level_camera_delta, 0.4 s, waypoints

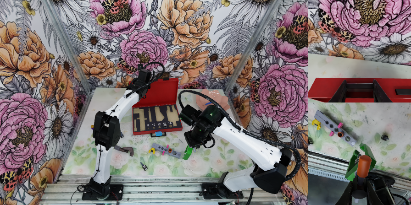R 190 655 301, -2 100 4, 95 1 31, 22. L -77 624 720, -10 45 89, 99 0 12, 40. Camera 881, 1 76 65, 100 -1 0

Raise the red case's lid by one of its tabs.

R500500500500500500489 L499503515504500500498
